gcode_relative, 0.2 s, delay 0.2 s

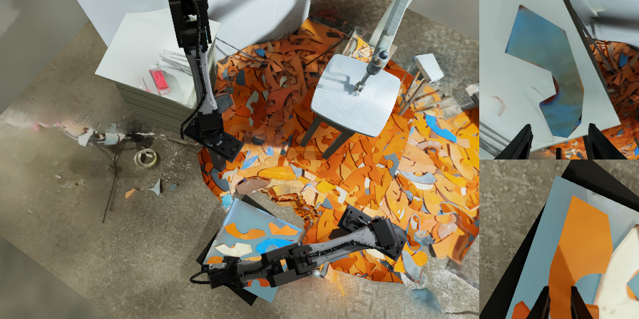R -368 34 111, -10 21 -97, 88 47 1, 22. L 326 597 515, 0 -1 -100, 94 -33 0, 57. Camera -266 35 1420, 24 15 -96, 53 -85 0

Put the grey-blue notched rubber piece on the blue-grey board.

T1 G91 G1 X0.0 Y0.0 Z0.0 A-0.1 B-0.1 C0.0 S0.0
T2 G91 G1 X0.0 Y0.4 Z-0.6 A0.0 B0.0 C0.0 S57.7
